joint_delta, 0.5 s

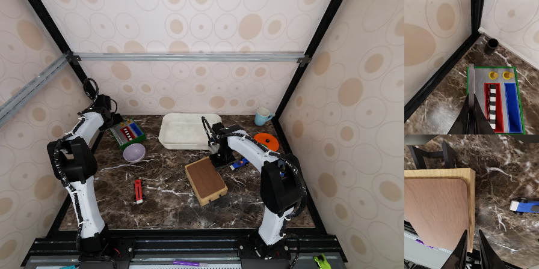R joints 26 107 85 -68 -7 -1, 305 -143 103, -6 11 -99, 42 -90 -13, 20. L joints 9 132 117 -41 -19 -24, 563 448 129, 48 40 -78, 63 -78 -1, 6. Camera -58 -53 795, 64 -2 -77, -1 -100 1

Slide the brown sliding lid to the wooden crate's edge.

R518497480522501517501 L501498466538502500494
